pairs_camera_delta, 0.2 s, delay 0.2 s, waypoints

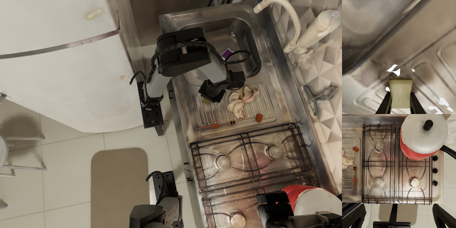R 264 249 497, 44 11 89, 21 95 -22, 93. L 173 -76 940, 0 24 97, 86 49 -12, 27. Camera 940, 0 -24 -97

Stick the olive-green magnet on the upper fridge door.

L: position x=-10 y=-5 z=-22 rotation rx=+0.0 ry=-0.3 rz=+0.2 grip=-5
